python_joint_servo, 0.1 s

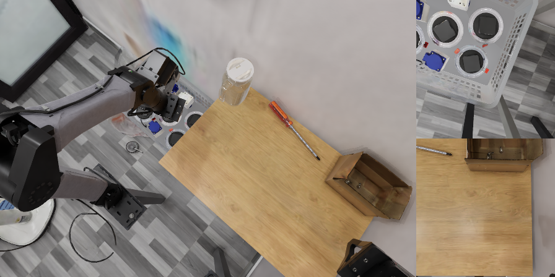R joints -14 77 99 -84 -6 -12, 279 -278 301, 47 1 -88, -1 -100 -1, 92. L joints 9 90 54 -39 2 -11, 309 280 43, 24 2 -97, 33 -94 6, 81. Camera 174 -1 715, 20 17 -96, 65 -76 0
right.servo_j([-0.248, 1.344, 1.732, -1.467, -0.112, -0.208])
right.gripper.move(0.092)
left.servo_j([0.155, 1.569, 0.943, -0.686, 0.031, -0.188])
left.gripper.move(0.081)

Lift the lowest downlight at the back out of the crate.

left.servo_j([0.190, 1.702, 0.902, -0.510, 0.007, -0.248])
left.gripper.move(0.076)
